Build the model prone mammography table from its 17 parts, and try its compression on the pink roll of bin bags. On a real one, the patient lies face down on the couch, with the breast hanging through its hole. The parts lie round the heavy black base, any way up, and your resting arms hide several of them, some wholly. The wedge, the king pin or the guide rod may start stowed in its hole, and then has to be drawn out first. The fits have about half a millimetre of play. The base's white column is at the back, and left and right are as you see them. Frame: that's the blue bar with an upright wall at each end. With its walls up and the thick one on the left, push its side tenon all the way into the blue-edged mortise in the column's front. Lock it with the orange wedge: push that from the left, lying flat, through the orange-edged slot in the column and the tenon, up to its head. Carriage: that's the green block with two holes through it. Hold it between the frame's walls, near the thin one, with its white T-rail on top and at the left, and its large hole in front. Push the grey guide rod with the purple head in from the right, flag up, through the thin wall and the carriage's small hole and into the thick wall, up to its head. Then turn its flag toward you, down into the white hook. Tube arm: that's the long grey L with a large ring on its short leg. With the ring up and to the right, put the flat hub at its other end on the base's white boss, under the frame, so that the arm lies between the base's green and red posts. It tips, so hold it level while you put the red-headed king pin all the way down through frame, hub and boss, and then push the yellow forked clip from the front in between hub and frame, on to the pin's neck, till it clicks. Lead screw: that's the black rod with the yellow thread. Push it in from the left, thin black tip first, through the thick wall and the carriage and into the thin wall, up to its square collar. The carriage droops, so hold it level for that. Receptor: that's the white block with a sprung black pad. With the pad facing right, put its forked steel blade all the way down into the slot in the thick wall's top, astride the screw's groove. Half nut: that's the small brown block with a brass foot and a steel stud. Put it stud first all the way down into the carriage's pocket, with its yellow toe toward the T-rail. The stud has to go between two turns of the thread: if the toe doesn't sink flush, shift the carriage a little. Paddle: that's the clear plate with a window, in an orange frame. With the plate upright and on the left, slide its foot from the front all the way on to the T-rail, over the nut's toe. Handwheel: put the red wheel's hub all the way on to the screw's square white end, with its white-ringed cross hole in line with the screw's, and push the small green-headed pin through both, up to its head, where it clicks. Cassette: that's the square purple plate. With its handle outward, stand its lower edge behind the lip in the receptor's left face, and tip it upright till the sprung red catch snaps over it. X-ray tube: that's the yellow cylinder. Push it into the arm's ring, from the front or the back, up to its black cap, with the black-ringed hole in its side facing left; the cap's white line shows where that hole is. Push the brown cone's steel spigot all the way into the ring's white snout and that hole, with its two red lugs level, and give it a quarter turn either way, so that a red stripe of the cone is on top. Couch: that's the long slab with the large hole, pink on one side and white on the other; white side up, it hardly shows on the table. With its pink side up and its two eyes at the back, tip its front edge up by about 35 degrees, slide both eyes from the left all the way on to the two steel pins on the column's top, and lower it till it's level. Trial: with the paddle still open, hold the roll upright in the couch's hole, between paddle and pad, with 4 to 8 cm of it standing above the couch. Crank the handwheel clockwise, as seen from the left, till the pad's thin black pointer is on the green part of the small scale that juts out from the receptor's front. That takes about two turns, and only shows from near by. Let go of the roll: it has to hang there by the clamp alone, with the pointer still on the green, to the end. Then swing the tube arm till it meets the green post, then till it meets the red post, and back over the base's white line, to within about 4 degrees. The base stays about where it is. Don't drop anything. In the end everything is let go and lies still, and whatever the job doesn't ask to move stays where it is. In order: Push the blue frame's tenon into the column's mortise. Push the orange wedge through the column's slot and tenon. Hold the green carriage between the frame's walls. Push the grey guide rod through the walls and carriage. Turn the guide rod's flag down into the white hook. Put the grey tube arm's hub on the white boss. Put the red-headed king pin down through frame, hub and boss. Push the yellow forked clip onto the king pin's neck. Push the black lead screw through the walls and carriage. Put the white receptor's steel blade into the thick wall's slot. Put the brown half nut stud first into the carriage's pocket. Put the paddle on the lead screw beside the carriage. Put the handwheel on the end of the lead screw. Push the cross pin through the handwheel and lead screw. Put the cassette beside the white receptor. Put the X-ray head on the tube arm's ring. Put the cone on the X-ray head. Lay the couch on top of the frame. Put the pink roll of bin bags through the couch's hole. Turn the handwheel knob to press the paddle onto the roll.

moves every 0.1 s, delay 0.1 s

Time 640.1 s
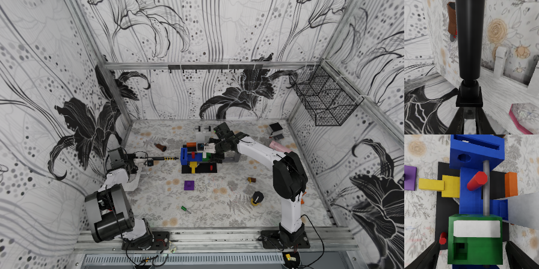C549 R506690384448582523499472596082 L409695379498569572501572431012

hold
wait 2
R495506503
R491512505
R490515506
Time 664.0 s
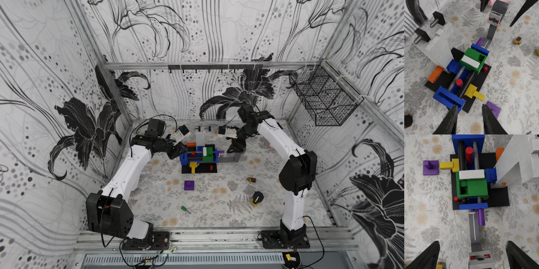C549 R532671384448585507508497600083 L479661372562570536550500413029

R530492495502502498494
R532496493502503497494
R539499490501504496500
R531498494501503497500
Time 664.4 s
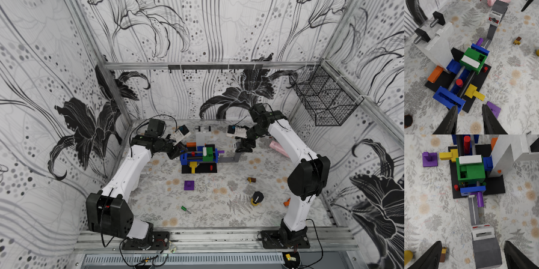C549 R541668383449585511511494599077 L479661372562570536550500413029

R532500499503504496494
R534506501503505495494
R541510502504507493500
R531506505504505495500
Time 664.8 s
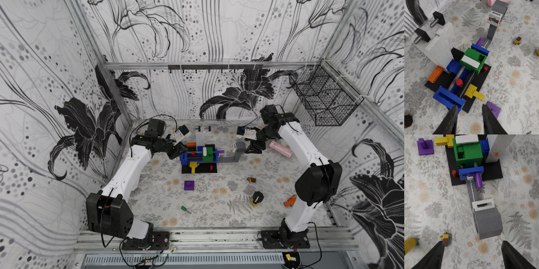C549 R554667380454587516519492598072 L479661372562570536550500413029

R530508512506505493500
R531513518506506492500
R538519520506508490500
R530514518506506493500
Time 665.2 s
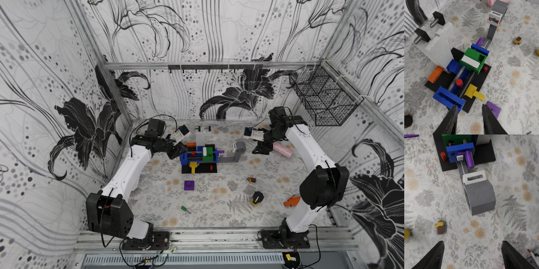C549 R562669381460589521524488596072 L479661372562570536550500413029

R529513521507506492500
R528514525508506491500
R533518529508508489500
R527515524506506492500
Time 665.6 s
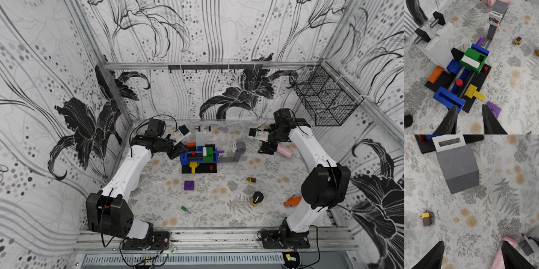C549 R573674386470591529532481593072 L479661372562570536550500413029

R529517525505507491500
R531522527504508490500
R537529529504510489500
R530527524502508491500
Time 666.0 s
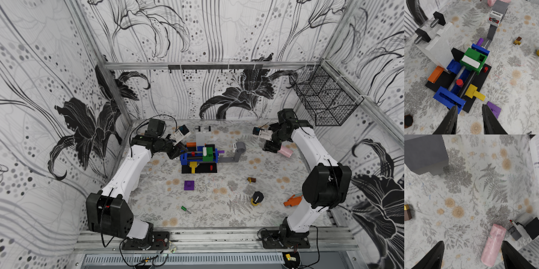C549 R581675390479591536536473589072 L479661372562570536550500413029

R532528522502509491500
R534527522502511490500
R539529522502512489500
R544532520501514487500
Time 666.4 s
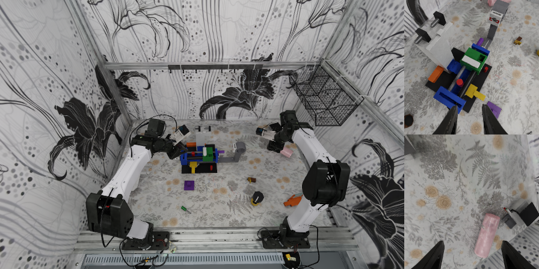C549 R591681395492591540542466584072 L479661372562570536550500414029

R547533518500516486500
R541529515500514487500
R540530513500514488500
R537530511500513488500
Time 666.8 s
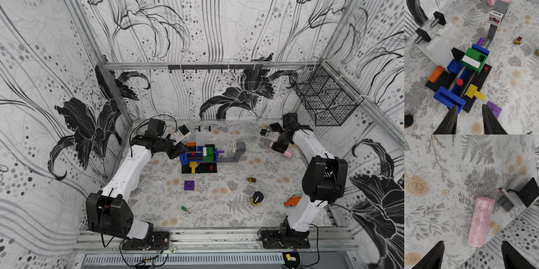C549 R603688398509591541547460579072 L479661372562570536550500414029

R536530510499513489500
R529527509499511491500
R522526510499508494500
R516526510500505496500
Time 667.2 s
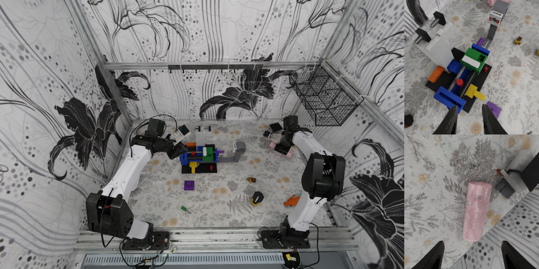C549 R612693399521590539551456574072 L479661372562570536550500414029

R512526511500504498500
R511526510499503498500
R509524510499503499500
R509523509
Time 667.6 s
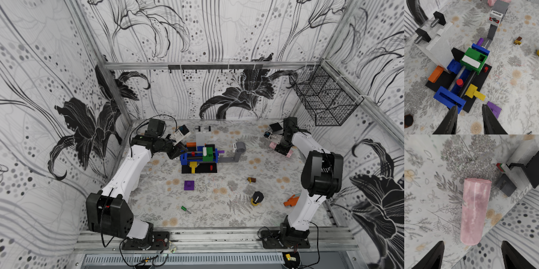C549 R614697401524589538552455573072 L479661372562570536550500414029

R508522508
R508521508
R507520507
R506519506
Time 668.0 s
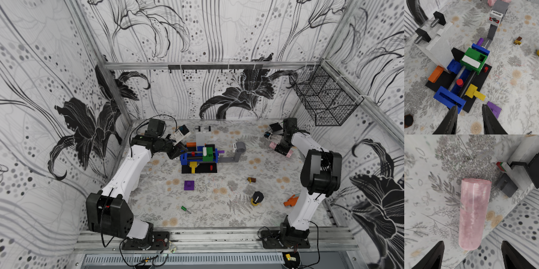C549 R616699402524589539552454572072 L479661372562570536550500414029

R505518505
R505516504
R504516504
R504516503
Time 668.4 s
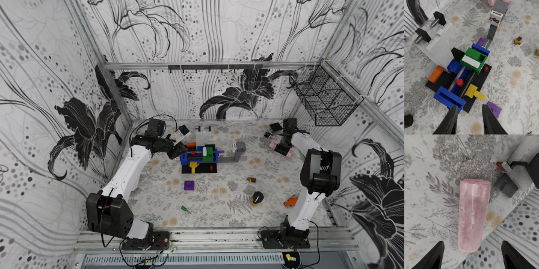C549 R616700403524589539553454572072 L479661372562570536550500414029

R504516503
R504514502
R503508502
R502502501
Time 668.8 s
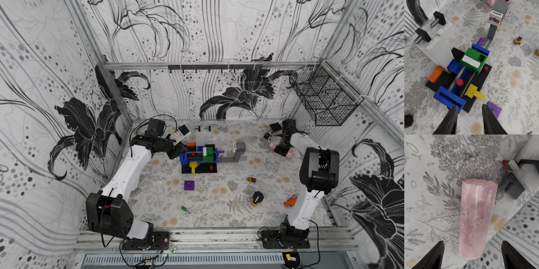C549 R617704403525590537553456572072 L479661372562570536550500414029

hold
hold
hold
hold
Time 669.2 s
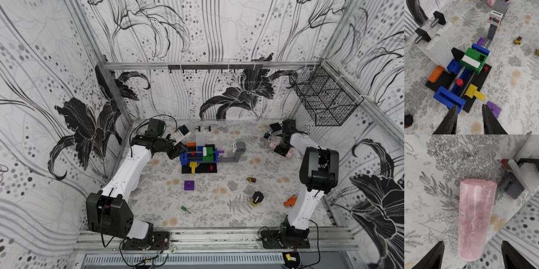C549 R617704404525589537553455572072 L479661372562570536550500414029

R503507504496504502500
R506513508494507504500
R506514510493507505500
R505513506494505504500
R502509502496503503500
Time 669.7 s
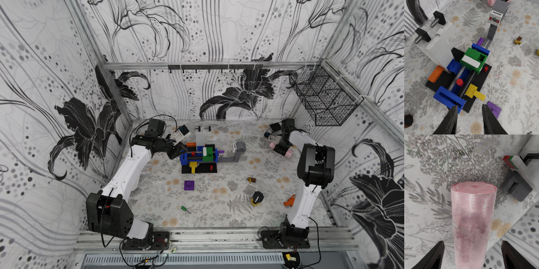C549 R619708407525591532558460570072 L479661372562570536550500414029

R501507502497502502500
R500506503498501502500
R501506505
R501505504
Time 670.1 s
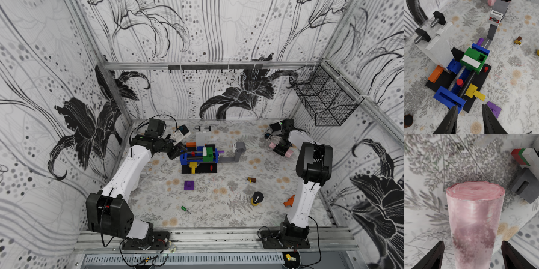C549 R620712407524593529561463570072 L479661372562570536550500414029

R501505505
R501504506
R500501507
R500499507
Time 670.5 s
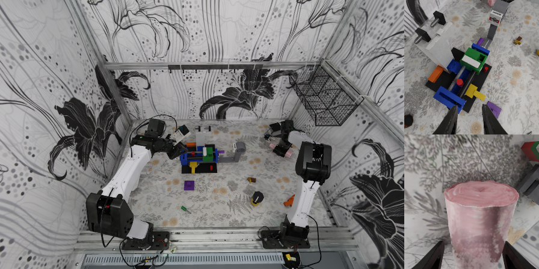C549 R621715407524593527561464570072 L479661372562570536550500414029

R499496506502499501460
R499497506502499501460
R499497506501499501460
R498497505501499501460
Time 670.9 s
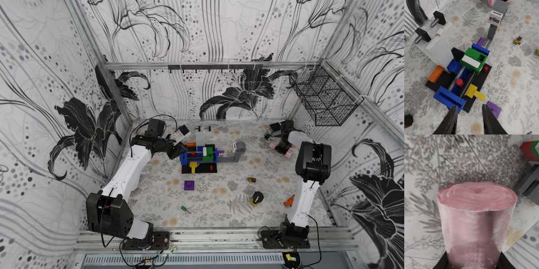C549 R621715407524593527561463570041 L479661372562570536550500414029

R498496504501499501460
R498497502501499501460
R499498501
R499497501
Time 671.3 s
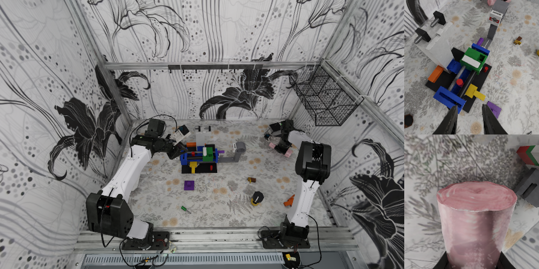C549 R621715408523593528561464570041 L479661372562570536550500414029

R500497501
R500497501
R500498501
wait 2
R497489503
R494480506
R491462506
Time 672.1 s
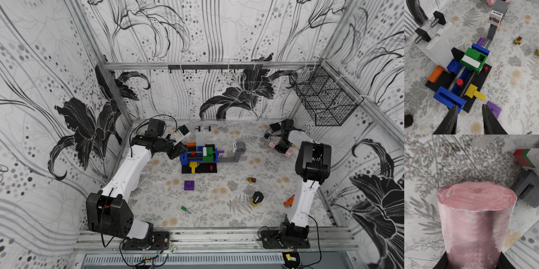C549 R621714408523593528561464570041 L479662372562570536550500414029

R489450502500500499490
R489442485501499498490
R492437469502499497490
R497435453504498495490
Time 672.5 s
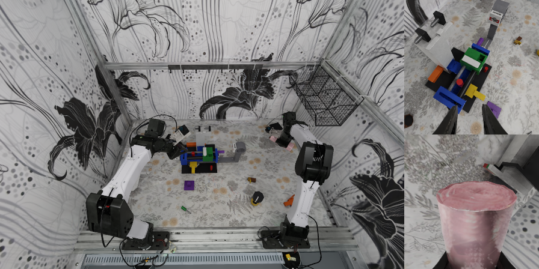C549 R619700411523592531561462570041 L479662372562570536550500414029

R501439445506497494490
R503459444505497493490
R505475449504497493490
R507484454503498493490
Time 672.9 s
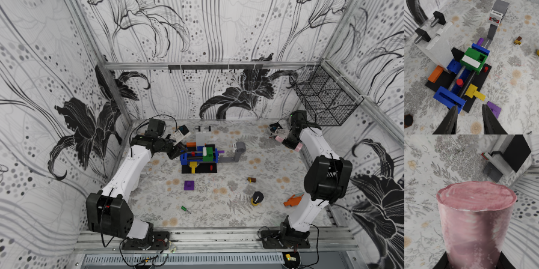C549 R618683397525589537557455569041 L479662372562570536550500414029

R507490473503498494490
R508496474503499495490
R509504471503499496490
R510511461502500496490
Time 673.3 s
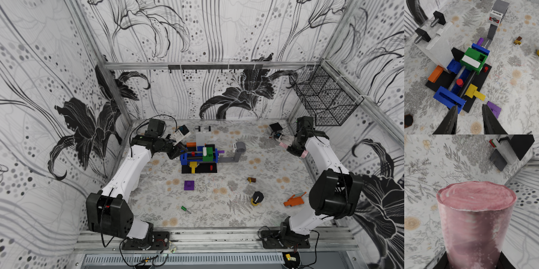C549 R619679385527588539554452569041 L479662372562570536550500414029

R510518468500501499490
R511523478499502501490
R511532485498502503490
R507526490498501503490
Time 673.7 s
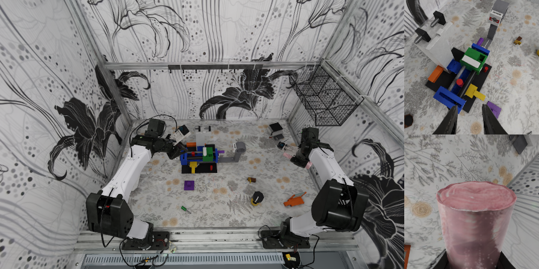C549 R623686372529589535556455569041 L479662372562570536550500414029

R505530492498501504490
R504532495498501504490
R504539493497501504490
R503537492496501504490
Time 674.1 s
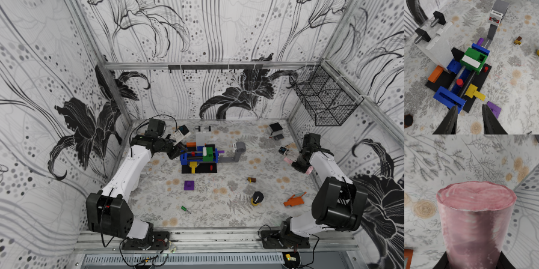C549 R625693369526591532559458569041 L479662372562570536550500414029

R501523497
R500518500
R499518500
R499521498
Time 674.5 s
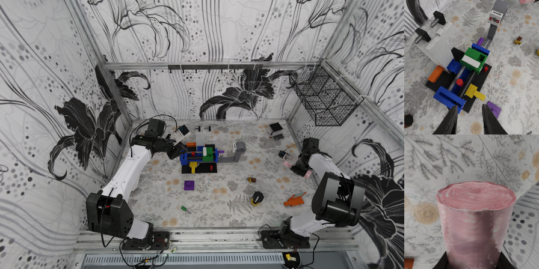C549 R626701367524593529561463570041 L479662372562570536550500414029

R499521497
R500517499
R500516499
R499516498
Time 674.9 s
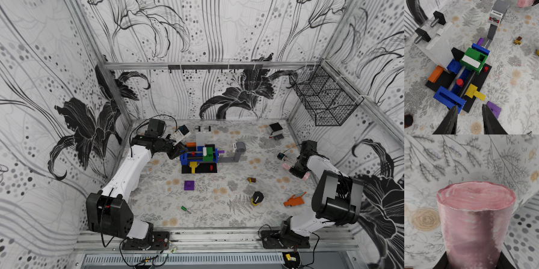C549 R626706367524593529561463570041 L479662372562570536550500414029

R499516497
R499514497
R499511498
R499509497
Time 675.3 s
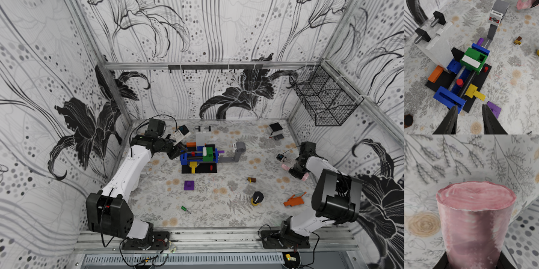C549 R626708367524593529561463570041 L479662372562570536550500414029

R499508496
R498509496
R498508496
R498507496
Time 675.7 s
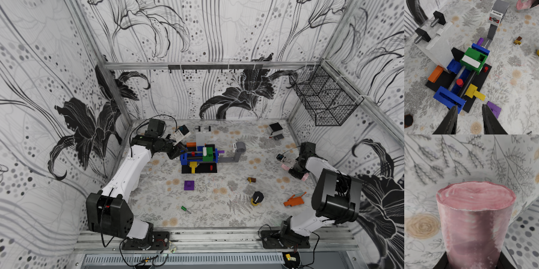C549 R626709367524592530561462570041 L479662372562570536550500414029

R499504498
hold
hold
hold
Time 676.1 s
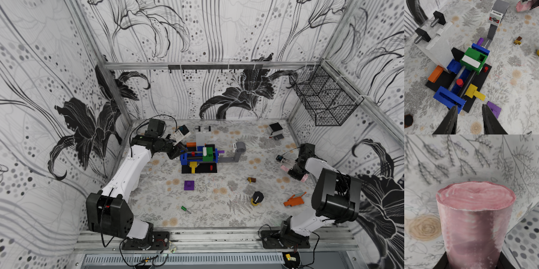C549 R626710366523593529561463570041 L479662372562570536550500414029

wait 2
R499504500
R498508500
R499511500
R499512501
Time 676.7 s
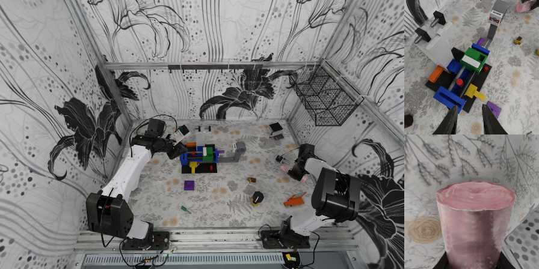C549 R625711366523593529561463570041 L479662372562570536550500414029

R500506503
R500502503
R500499503502500499524
R500498502501500499524
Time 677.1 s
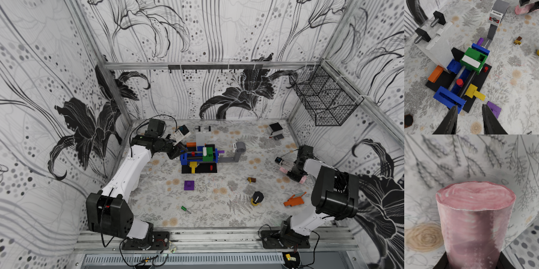C549 R625715366523593528561464570042 L479662372562570536550500414029

R500498502501500500522
R500498501
hold
hold
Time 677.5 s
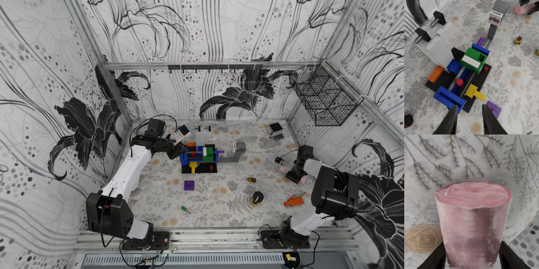C549 R625715366523593529561463570064 L479662372562570536550500414029

hold
R497487497
R494475494
R497461485499496504500
R500451480499492508500
R503454481501489513500
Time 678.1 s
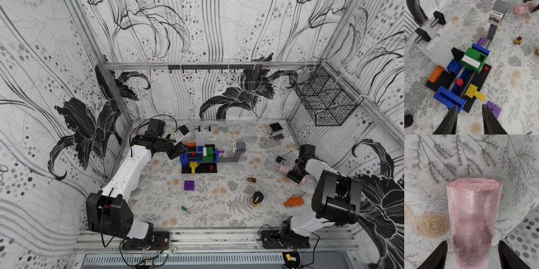C549 R625708365522593530560463571064 L479662372562570536550500414029

R503462481502487516500
R500477498507490517506
R499485515512495517506
R500492531517500515508
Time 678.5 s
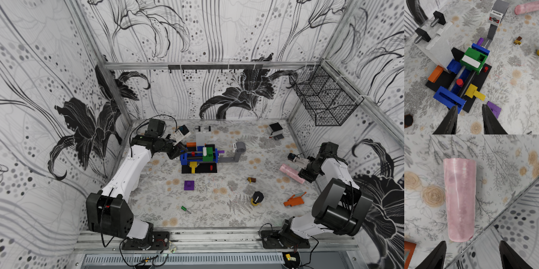C549 R630697361510593535561466572067 L479662372562570536550500414029

R503497540519504515505
R506498547521508514507
R511496550522512513505
R510494553523512514500
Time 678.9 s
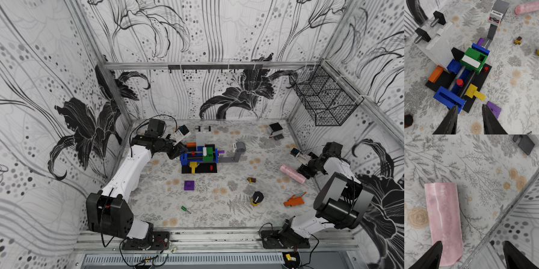C549 R631697371498587550568465564077 L479662372562570536550500414029

R509493554523512514500
R508493555522512516500
R508492555522511517500
R507492556520510519500
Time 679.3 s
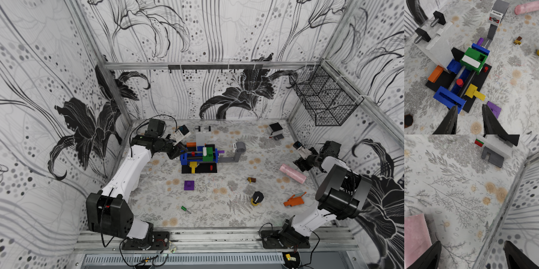C549 R634699384494576565580465548079 L479662372562570536550500414029

R504491559519509520500
R501488548515506516500
R496491547511504515500
R494495547507502516500
